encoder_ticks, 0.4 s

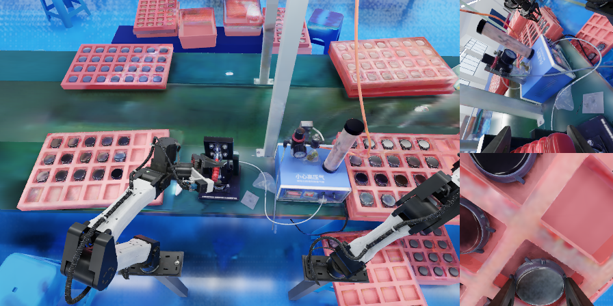R joints -58 112 91 -59 -1 -5, 218 -658 102, 10 -14 -98, -80 -59 0, 48. L joints -18 65 41 -11 59 85, 232 84 229, 14 -95 -29, -62 15 -77, 54. Camera -196 35 978, 56 2 -83, 3 -100 0
1386,3318,3084,1374,2038,1994,48,1849,2789,2516,1928,2723,3013,54

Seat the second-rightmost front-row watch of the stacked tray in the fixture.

1403,3043,2929,1403,1968,1886,45,1870,2819,2713,1708,2759,2689,52
